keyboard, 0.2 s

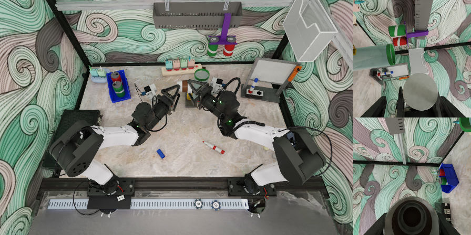R 44 611 506, -71 -4 71, -1 100 6, 59. L -9 624 490, 64 -11 76, 1 -99 -16, 68. Camera 876, -2 86 51, 100 2 0

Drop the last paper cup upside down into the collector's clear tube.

R> x3 L> d3 r2 w5
